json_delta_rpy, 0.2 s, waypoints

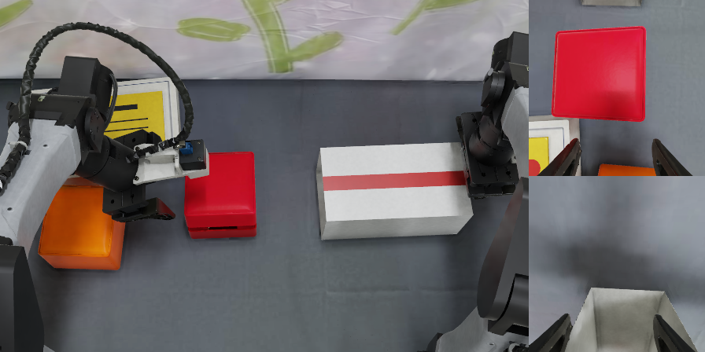R 303 -322 78, 6 -6 -100, -100 -1 -6, 74. L 274 113 108, -1 -50 -87, -100 -1 1, 65. Camera -61 -6 954, 39 -2 -92, -4 -100 0

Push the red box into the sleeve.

{"right": {"position": {"x": -17.3, "y": 2.9, "z": -5.0}, "rotation": {"roll": -0.9, "pitch": 3.9, "yaw": -0.6}}, "left": {"position": {"x": -0.1, "y": -0.2, "z": 0.1}, "grip": 0.70}}
